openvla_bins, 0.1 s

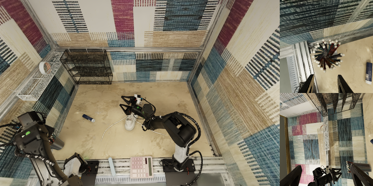R -116 58 780, -88 -46 13, -24 66 71, 85. L -526 240 636, -55 38 74, 27 -76 59, 42. Camera 884, -1 -63 -78

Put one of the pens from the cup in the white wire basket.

128 128 128 128 128 128 232 128 128 128 128 128 128 116
